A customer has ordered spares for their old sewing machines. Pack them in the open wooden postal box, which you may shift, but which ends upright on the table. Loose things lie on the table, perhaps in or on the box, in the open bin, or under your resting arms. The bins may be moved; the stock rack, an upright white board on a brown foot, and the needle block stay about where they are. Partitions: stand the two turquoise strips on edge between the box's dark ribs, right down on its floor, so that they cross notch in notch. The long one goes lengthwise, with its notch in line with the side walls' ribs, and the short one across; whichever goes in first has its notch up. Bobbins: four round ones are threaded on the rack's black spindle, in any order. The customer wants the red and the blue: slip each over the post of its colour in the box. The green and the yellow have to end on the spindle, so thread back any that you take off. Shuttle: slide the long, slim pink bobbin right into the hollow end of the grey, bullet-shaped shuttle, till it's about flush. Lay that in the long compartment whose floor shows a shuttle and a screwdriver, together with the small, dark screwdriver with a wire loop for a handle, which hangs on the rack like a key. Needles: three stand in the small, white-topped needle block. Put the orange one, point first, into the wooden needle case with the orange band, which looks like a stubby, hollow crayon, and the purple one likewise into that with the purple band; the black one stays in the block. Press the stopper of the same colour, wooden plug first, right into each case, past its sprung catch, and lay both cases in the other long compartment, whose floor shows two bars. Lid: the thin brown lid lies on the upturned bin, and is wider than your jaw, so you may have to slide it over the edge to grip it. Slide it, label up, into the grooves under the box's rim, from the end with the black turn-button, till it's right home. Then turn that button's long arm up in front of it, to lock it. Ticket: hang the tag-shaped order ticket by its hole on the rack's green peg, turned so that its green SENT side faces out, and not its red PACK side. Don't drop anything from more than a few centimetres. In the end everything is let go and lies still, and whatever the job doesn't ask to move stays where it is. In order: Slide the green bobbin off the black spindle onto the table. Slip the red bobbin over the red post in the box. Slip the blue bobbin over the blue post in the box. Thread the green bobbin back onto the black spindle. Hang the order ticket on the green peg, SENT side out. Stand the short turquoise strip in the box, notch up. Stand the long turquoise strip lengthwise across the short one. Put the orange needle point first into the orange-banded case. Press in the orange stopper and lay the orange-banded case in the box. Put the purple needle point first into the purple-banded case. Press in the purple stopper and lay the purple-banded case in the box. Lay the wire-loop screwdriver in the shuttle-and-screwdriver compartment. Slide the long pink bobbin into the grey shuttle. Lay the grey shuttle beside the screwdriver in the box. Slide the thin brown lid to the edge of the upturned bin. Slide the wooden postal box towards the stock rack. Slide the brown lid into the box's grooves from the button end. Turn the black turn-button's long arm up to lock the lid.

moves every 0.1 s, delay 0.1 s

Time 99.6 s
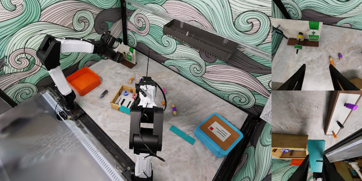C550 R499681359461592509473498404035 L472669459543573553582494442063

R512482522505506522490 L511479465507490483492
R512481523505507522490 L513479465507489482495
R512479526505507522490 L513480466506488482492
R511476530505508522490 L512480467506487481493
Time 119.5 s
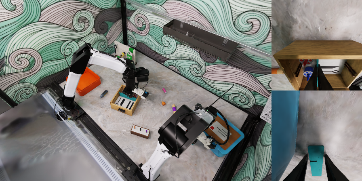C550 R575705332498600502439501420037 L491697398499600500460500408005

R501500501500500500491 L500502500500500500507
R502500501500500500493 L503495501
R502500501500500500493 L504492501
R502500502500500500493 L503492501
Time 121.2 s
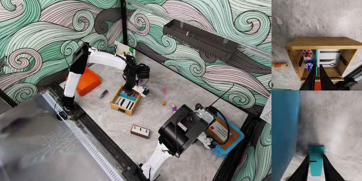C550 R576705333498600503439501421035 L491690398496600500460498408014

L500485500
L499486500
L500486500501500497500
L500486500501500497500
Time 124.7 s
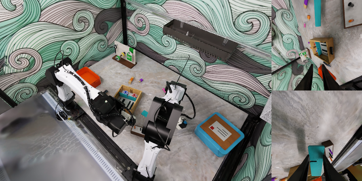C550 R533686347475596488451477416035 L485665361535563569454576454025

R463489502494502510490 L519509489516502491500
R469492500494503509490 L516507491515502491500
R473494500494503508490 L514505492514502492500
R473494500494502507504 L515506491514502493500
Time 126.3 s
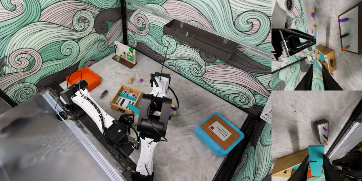C550 R514680354465592483456468416035 L497673352543543579462588473025

R492498494496502504500 L502503499507502498500
R493498495497501503490 L502503499506502498500
R495499496498501502490 L501501500505502498500
R497500498499500501504 L501499500503501499500
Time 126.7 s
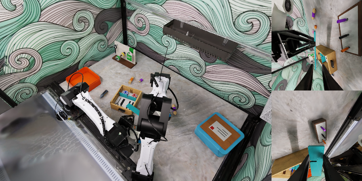C550 R512680353462591481456465418035 L497674351545538581463590478025

R499500498
R500500499499500500490
hold
R500501499500500500504
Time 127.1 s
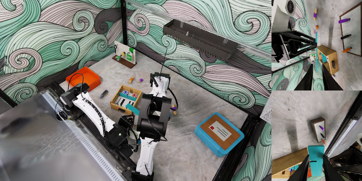C550 R512679352462590481456464418035 L497673351546536581463591480025

hold
R500501500500500500490
L504502505499499500500
R500501500500500500504 L508503510498499499500
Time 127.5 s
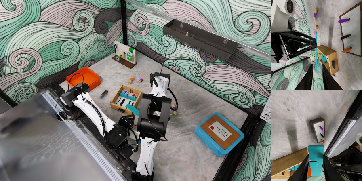C550 R512679352461590481456463418035 L497673351546536581463591480025

L510505513
R500501500500500500490 L511506516
L509501513
R500501500500500500504 L509496509498500498500
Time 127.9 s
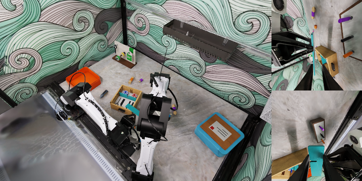C550 R512679352461590481456463418035 L499677355544537582462590480025

L508493507497501497500
R500500500500500500490 L507493508498501497500
L506492508498500497500
R500500498499500500504 L506491510497499497500
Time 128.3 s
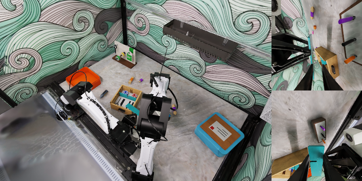C550 R512680353462591482455465418035 L500679356545537582461590481025

R499499497 L506491511497499497500
R499499496498499501490 L507491513497499498500
R499499495 L506491512498499498500
R498498494498499501504 L505490511497499497500
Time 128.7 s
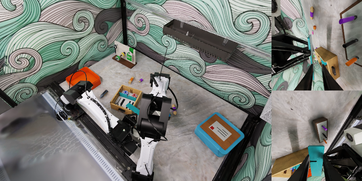C550 R512680354462591483455466417035 L501679357545537581460590481025

R498497494 L505490510497498497500
R498497494498500501490 L505489510497498497500
R498497494 L505489510497498497500
R498497494498500501504 L505489510497498497500
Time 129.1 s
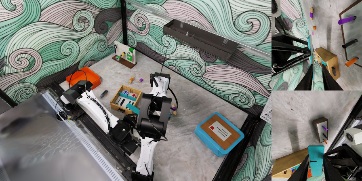C550 R512680354463591483455466417035 L501679357546537581460590481025

R497497494 L504490510498498497500
R497497495498499501490 L502492509499498498500
R500500503 L500496503
R504502511506500498504 L497499491
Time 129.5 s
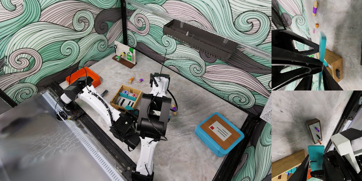C550 R511679349460588476457458420035 L503677363542538582464590477025

R505503513507500498500 L497500488500504500500
R505503513506500498490 L498500490
R505502512506501498490 L500499496
R504501509505501498504
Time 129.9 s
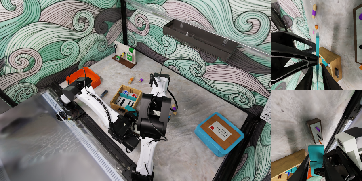C550 R511679350460589477457460419035 L502677360545538581463590478025

R503500507503500498500
R502499504502500499490
R502499501
R502499501501500499504
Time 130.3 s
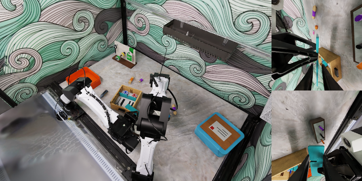C550 R511680352461590480457463418035 L502677359545538581463590478025

hold
R501498500500500499490
R501498500
R501498500500500500504
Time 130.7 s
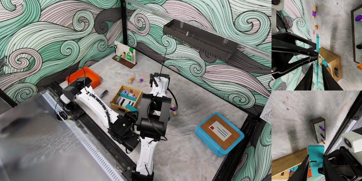C550 R511680352461590480456463418035 L502677359545538581463590478025

hold
R500499499500500500490
hold
R499499499499500500504
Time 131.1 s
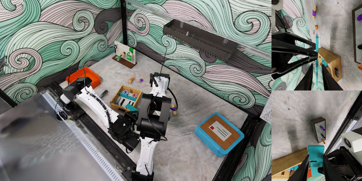C550 R512680353462590481456464417035 L502677360545538581463590478025

R500500498499500500490
R500501498499500500493
R500501498499500500493 L500499500500500500475
R499501498499500500493 L500499500500500500475
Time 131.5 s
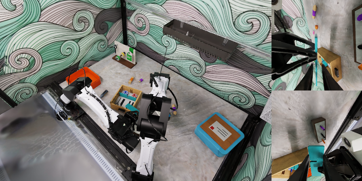C550 R512680353462591481456465417036 L502677360545538581463590478009

L500500500500500500491
L499502499
L499502500
hold
L499502500
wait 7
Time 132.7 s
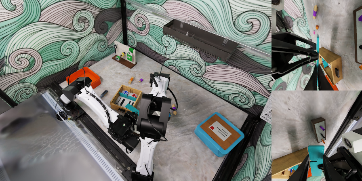C550 R512680352462590481456464417035 L502677359546537581463591479004

hold
hold
R500500500500500500514
R500500500500500500514
R500500500500500500510
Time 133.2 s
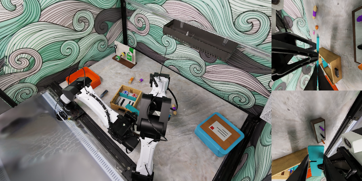C550 R512680352462590480456464418048 L502677360545538581463590478004

hold
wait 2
R504491502
R508483503
R510478506
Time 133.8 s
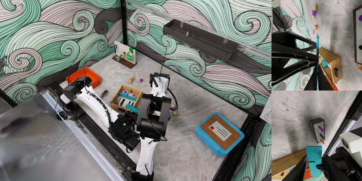C550 R512678352462590480456463418048 L502677360545539581463590478004

R511478507502499499500
R508487503 L491499500499498500497
R505496501 L482499502496495500497
R503500501 L469499508492490498497
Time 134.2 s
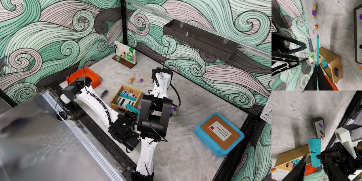C550 R514673353462591482455465418048 L501677360543539581463590477004

R504501503 L459499512488486496497
R504501504 L462500512489486496497
R504502504 L460501512487484495497
R503503503 L457503513486482495497
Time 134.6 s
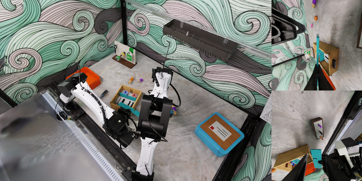C550 R514672353462591482456466417048 L491675364536545582471589464004

R502504502 L461504512488484496497
R501503502 L459502512488484496497
L457502513487483496497
L460504512489484498497
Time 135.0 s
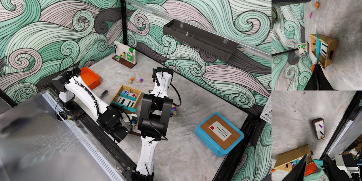C550 R514673354463591481457465417048 L479674367528553580483585450004

L460503514488482497497
L458503515487480496497
L465505513490484498497
R499501499501498500500 L471504512489483498497
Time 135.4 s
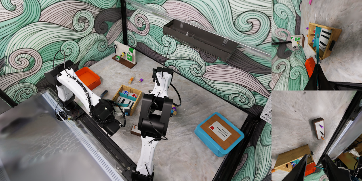C550 R514673354463591481457465417048 L467673371520561577496579438004

R497502499502497499500 L477505513488481497497
R496503498503495498496 L479508517486478497497
R494504497504493497500 L483507517484477496497
R493505496505491496500 L486508514483477496497
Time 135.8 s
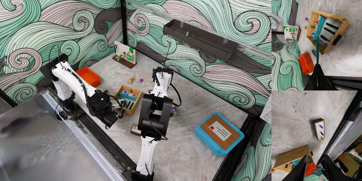C550 R515674353464591480458465416045 L462672376511570571513570429004

R491504496508489495500 L488510512483478496497
R490502497510487495495 L488511511483478496497
R491502497511487494495 L489511510483478496497
R491503498511486494500 L490510510482478495497
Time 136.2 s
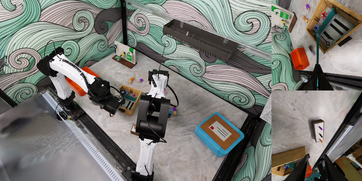C550 R511676351469593480467470411041 L459673381502580560534556424004

R492504498511486494500 L491510509482479495497
R492504499511486494495 L493510508482480495497
R492504499511486494495 L496510506482481496497
R492504499511486494493 L504511505483481496497
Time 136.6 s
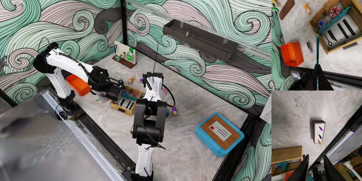C550 R509677349475595482476476406038 L457673385498588548552542426004

R492504499511486494495 L512512503483482496497
R492504500511486494500 L524513502482482495497
R492505500511486494500 L535511501481481494497
R492505500511486494500 L544511502481481493497
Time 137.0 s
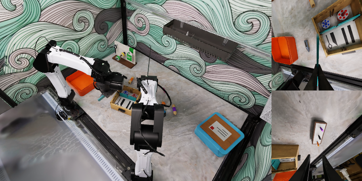C550 R506678347481597485488482402032 L459674388495594534568528432004

R493505500511487494500 L546513502480481493497
R493504501512487494500 L545513502480481493497
R493504502512487494500 L545512502480480493497
R495502504510490496500 L534511498485486495497
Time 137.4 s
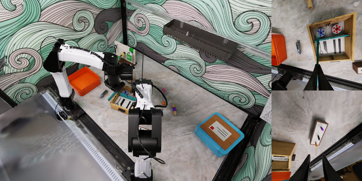C550 R503680344488599489502489401032 L473676392498599516584511447004

R496503505510491496500 L530511498486488496497
R496505505510491496500 L527510498487489496497
R496505503508492497500 L524509499489491497497
R495505504509492497500 L520512499491492498497
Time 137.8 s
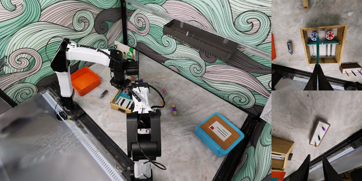C550 R502682343492599492510493401032 L480676393501600507590502456004

R495507504509492496500 L516515497492494499497
R494509503509492496500 L514518497494496499497
R495508504509492497500 L513520498495497499497
R498505507509495498500 L511518497496498499497
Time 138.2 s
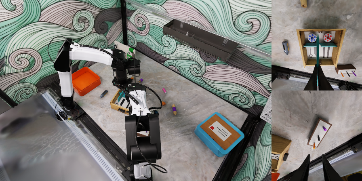C550 R500684342494600494515495401032 L482678393503600505591499459004

R498504507508496498500 L507521497496498501497
R497504507508496498500 L505523497496498502497
R497504506507496498500 L505524497496498502497
R498503505507496499500 L505525497496499502497
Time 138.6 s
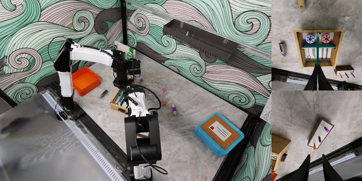C550 R500687341496600496519497402032 L483680393504600505591498459004

R498500506507497499500 L505525497496499502497
R499499506506498499500 L505523497496499502497
R499499506506498499500 L504519497496499502497
R498499506506498499500 L504517497496499502497
